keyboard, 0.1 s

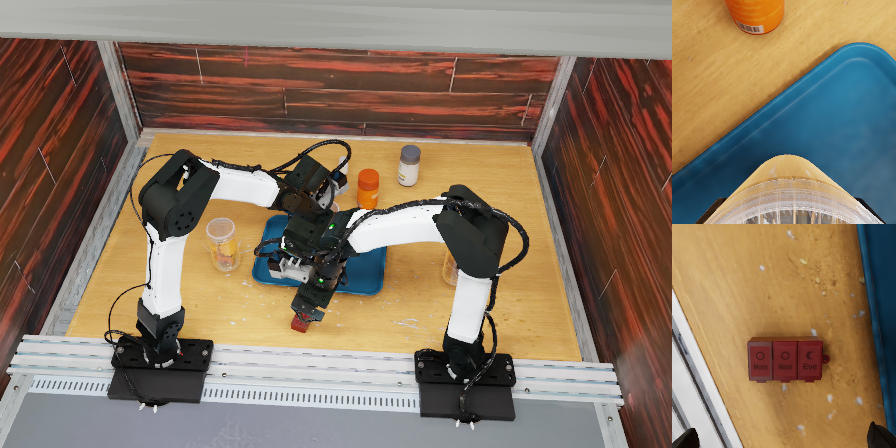R -42 1007 715, -23 97 9, 35 0 94, 91. L -15 1017 950, 42 82 40, 70 0 -72, 65. Camera 1093, 0 73 68, 100 -1 0

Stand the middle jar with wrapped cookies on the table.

L> x8
